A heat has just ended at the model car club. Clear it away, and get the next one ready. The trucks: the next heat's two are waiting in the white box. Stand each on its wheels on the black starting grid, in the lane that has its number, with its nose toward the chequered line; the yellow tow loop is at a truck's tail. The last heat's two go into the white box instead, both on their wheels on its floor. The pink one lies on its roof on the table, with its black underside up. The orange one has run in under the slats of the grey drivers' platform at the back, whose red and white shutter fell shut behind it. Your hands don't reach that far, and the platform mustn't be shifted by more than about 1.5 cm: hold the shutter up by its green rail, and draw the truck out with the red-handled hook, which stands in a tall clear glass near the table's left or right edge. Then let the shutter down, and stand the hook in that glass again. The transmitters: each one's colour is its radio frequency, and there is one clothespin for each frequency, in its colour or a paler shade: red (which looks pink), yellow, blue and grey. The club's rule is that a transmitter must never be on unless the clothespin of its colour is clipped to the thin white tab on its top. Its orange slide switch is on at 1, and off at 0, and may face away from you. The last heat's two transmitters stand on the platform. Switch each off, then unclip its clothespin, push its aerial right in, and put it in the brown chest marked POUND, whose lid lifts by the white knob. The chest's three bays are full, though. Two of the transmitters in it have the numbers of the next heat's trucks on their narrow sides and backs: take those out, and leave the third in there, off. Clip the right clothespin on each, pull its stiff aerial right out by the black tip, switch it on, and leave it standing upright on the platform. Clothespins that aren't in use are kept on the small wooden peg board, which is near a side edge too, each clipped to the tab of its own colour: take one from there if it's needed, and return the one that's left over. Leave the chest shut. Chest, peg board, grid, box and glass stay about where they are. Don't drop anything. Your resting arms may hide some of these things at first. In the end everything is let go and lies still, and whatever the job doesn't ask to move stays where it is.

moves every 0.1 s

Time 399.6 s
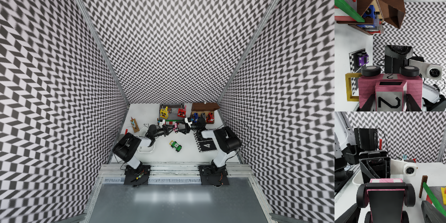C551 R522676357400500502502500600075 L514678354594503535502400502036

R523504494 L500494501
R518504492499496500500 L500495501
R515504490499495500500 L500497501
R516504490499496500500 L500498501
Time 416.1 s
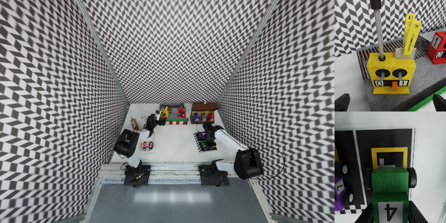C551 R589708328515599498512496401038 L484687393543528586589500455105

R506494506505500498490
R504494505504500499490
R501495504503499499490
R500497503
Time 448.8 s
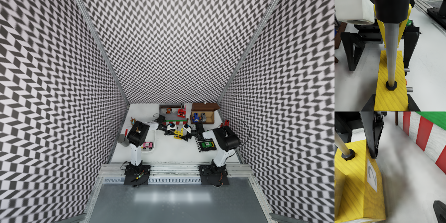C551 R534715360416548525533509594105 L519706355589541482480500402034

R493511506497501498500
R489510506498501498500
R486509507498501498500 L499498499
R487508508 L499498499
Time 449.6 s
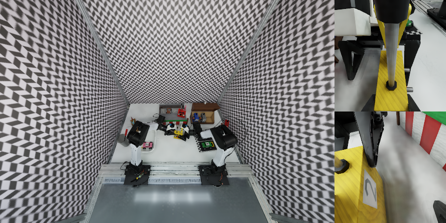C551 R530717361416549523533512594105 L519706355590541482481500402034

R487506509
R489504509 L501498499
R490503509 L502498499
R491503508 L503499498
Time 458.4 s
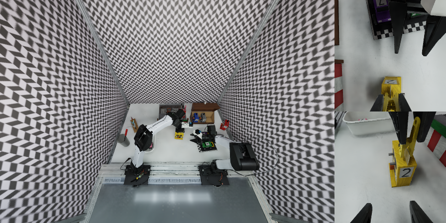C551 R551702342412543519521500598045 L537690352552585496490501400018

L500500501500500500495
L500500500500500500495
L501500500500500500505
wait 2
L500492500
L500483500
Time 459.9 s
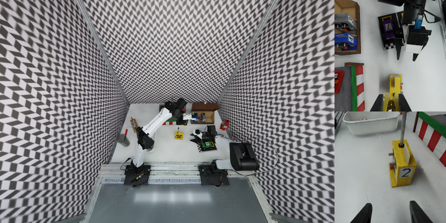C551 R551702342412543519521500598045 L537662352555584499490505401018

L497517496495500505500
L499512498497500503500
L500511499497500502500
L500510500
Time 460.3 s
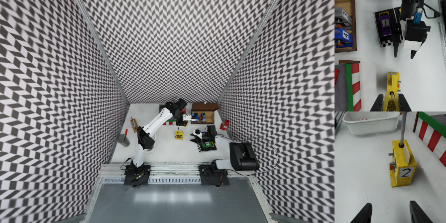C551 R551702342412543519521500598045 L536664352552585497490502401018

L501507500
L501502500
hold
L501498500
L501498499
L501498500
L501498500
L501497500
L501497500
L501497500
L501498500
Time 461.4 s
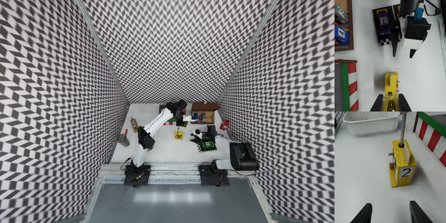C551 R551702342412543519521500598045 L536666351551586495490500400018

R494492503500499499500 L491494504501495500500
R487483507500498498500 L480491507500490500500
R480473512500497497500 L469486510500485500500
R475468513499496496500 L461476514501482500500
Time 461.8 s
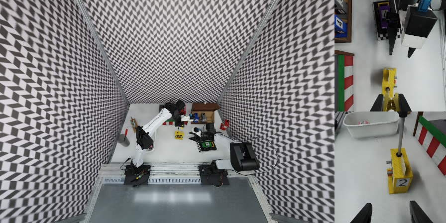C551 R547697345412545517518498598045 L531667352550586495499496400018

R476469512498497496500 L461472515503481499500
R476470511497498495504 L461476515503481500500
R477472510496498495500 L460485512502481502500
R478475509495498494500 L462488513502481502500
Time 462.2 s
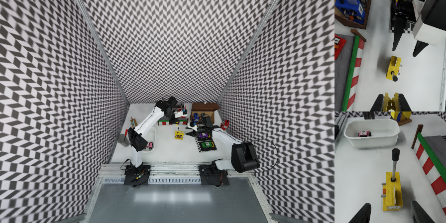C551 R539685351413548514513495599048 L520661356551586504517495402018

R477481508494498495500 L459490515502480502500
R476487506494499495500 L457489517502478502500
R480493503494500495500 L462490515502481502500
R480498502496500496500 L461491515503481502500
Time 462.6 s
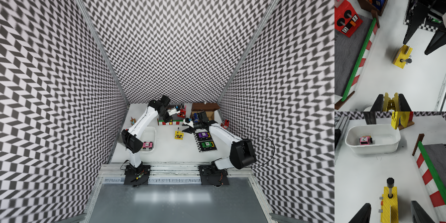C551 R531679353415551510510498599048 L508660361548587513536493407018

R479501503497501498500 L459493515503480502500
R481503502497501499500 L463494513503482502500
R487502503 L460492515503480502500
R493498505 L459492516503480502500
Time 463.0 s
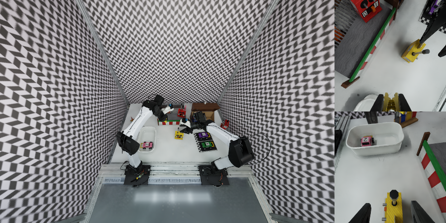C551 R526681353416554507510502599048 L496660364544588520553493416018

R496496506 L463494513503482502500
R496496505 L459494514503481503500
R496496504 L458494514503480503500
R496497503 L462494513503482503500
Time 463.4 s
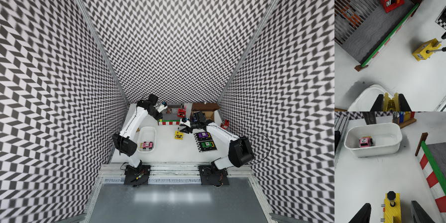C551 R526680354416553508511502599048 L485660369539588527568492427018

R497498502 L459494514502480503500
R498499501 L457494514502480503500
L462494512502482503500
L458494511502481503500
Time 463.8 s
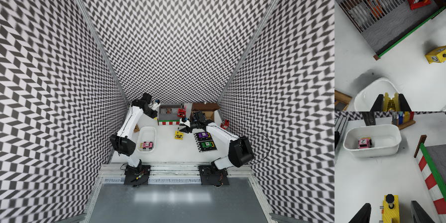C551 R526680354415553509511500599048 L473660373532589532581492442018

L457494511502480503500
L461494509502482503500
L458494511502481504500
L457493511502480504500
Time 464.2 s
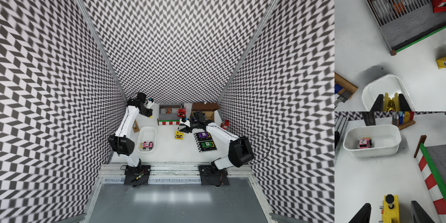C551 R526680354415553509511500599048 L462660376525590536590492457018

L461493510502482504500
L458492512502480504500
L457492514502480504500
L461492513502482504500
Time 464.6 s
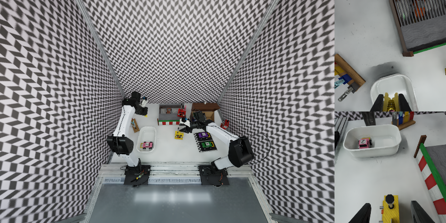C551 R525680354415553509511500599048 L451659380518589541596492475018

L458496514500480504500
L456498514499479504500
L461498512499482504500
L457501511498481505500
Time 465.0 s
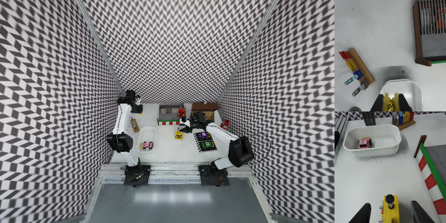C551 R525680354415553509511500599048 L439659384510590543599492494018

L457504510497480505500
L460503510498481505500
L459511509497481504500
L460516509497481504500
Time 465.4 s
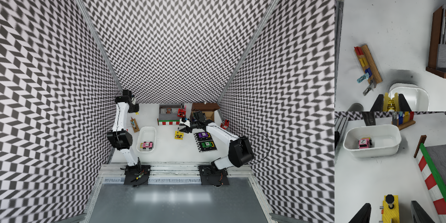C551 R525680354415553509511500599048 L428662387502591541599493511018

L459519510497481504500
L460525512498482505500
L462530513498483505500
L464534512497484505500
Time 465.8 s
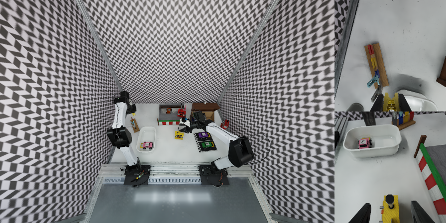C551 R525680354415553509511500599048 L418670390495593537596494528018

L471526510498487505500
L472527510498488505500
L473525509498489505500
L473526509498489505500
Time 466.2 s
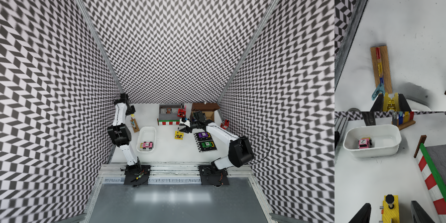C551 R525680354415553509511500599048 L412678393491593535592494538018

L474526507498490505500
L479521504498491505500
L483516503499494505500
L486514503499495505500
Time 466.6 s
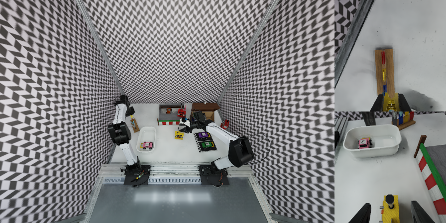C551 R525680354415553509511500599048 L409684394489594533590495544018

L487514502499496505500
L488514501498496504500
L488514500498497504500
L488514500498497505500
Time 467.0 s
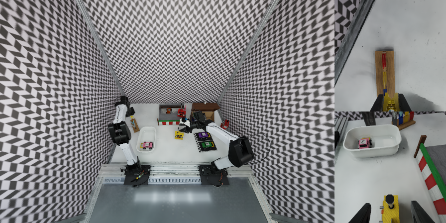C551 R525680354415553509511500599048 L408687395489594533589495545018

L489515500498497505500
L490512500498497505500
L490508500499498504500
L490506500499498504500
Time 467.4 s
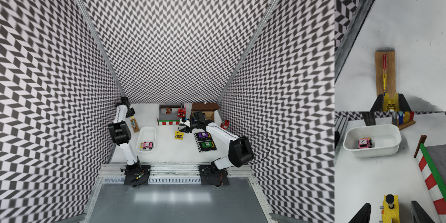C551 R526680354415553509511500599048 L407689395488594533589495546018

L491505499498498504500
L491504498498498504500
L492504498498498504500
L493504498498498504500
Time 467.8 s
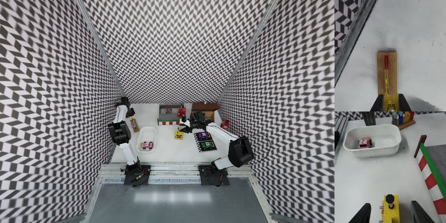C551 R526680354416553509511500599048 L406690395486594532589497546018

L494503499499499503500
L496502499
L498501499
hold
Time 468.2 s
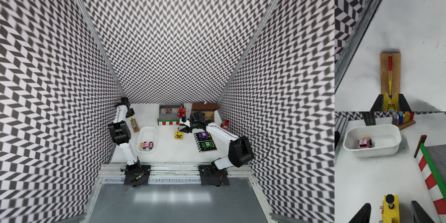C551 R526680354416553509511500599048 L405690394484594531588499547018

hold
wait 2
R496500501 L501503500
R492501501 L501506500
R488501501500501499500 L501510499499500500500
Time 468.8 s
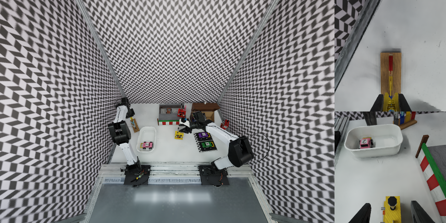C551 R524681353416553508510501600048 L405692394484594530588500547018

R487500504 L501512500
R491498506502503500500 L500512501
R495496508502503501500 L500513501
R498496508502503501500 L500511502
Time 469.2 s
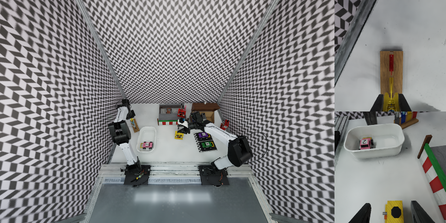C551 R522681353416554508510502599048 L405696393484594529588500547018

R499496506 L500510503
R499497505 L500506504
R499497505 L500503503
R499497504 L500501503
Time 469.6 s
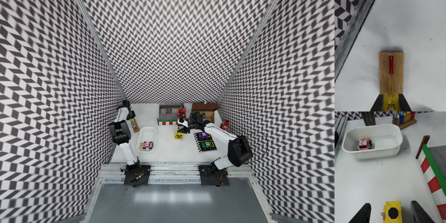C551 R522681354416554509512501599048 L405699394484594530588500547018

R499497503
R500498502501500500460
R500498501501500500460
R500499501500500500471
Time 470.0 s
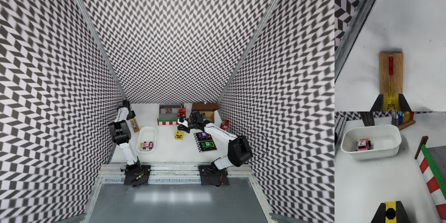C551 R521681354416554510512501599011 L405698394484594530588500547018

R500498501500500500490
R500498501501500500490
R500498501501500500490
R500498501
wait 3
R500507500
R500515500
R500523500
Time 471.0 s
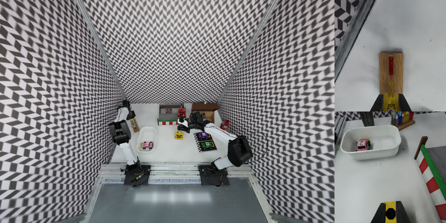C551 R521681354416553510512500599011 L405699394484594530588500548018

R501530499
R501535499
R501536499
R501534498
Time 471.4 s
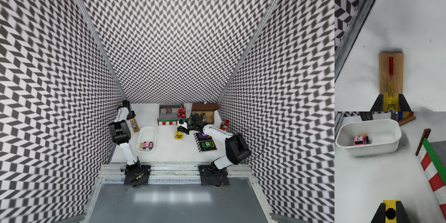C551 R521689354416553510512500599011 L405699394484594530588500548018

R502531498
R502526498
R502523497
R503521497
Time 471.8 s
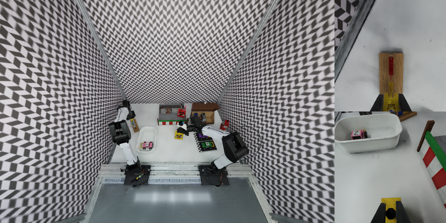C551 R521694354416553511512500599011 L405699394484594530588500548018

R503520496
R503517496
R504517496
R504518495
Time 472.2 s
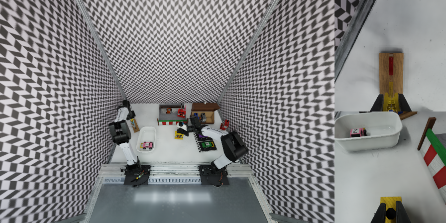C551 R521696354416553511512500599011 L405699394484594530588500548018

R504520495
R504519495
R504516495
R504513495
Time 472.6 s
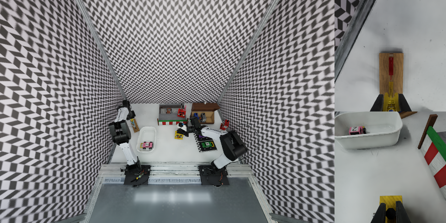C551 R522698354416553511512499599011 L405699394484594530588500548018

R504513495
R504513495
R504513495
R504512495
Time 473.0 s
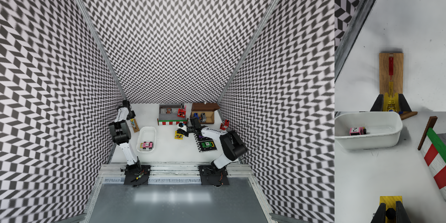C551 R521698354415551511512498599011 L405699394484594530588500548018

R505512495497500498490
R505512496497500497490
R505512496497500497490
R504512495496500497490
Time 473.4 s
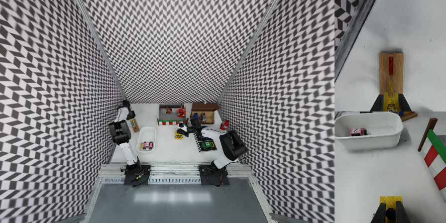C551 R521698354414550511511497599011 L405699394484594530588500548018

R504512495496500496490
R504512495496500496490
R504512496496500496490
R504512496496500496490
R504512496496500496490
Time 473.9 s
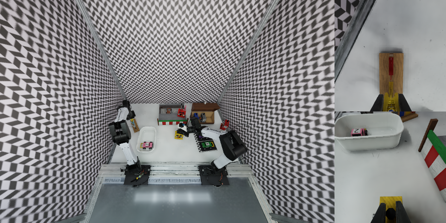C551 R521698354414550511511497599011 L405699394484594530588500548018

R504511496496501496490
R504511496496501496490
R503509497496501496490 L500499500500500500535
R502507499496501496490 L500499500500500500535
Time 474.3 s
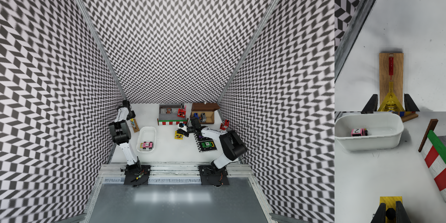C551 R521698354414550511511497599011 L405699394484594530588500548042

R501505500496501496490 L500499500500500500520
R500502501496501496490
R500502501496501496534 L500488500
R501502500497501497534 L500476499
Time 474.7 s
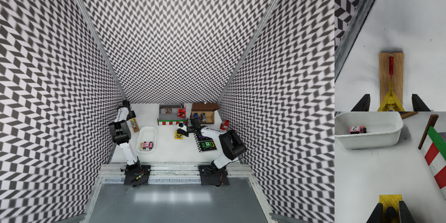C551 R522700354416553510512500599031 L405698394484594530588500548052

R500500500498501498526 L501472497
R496489501 L503474495
R510483500502499503500 L506483486498500499500
R524481498502499504500 L508485481
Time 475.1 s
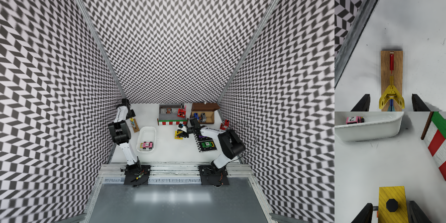C551 R524703354418557510513502599044 L405694393484595528588500547052

R536479496502498504500 L509482480
R527477495502498505500 L508482483
R524477488503496506500 L511483480501499500500
R526480482502495507500 L515486476500499499500
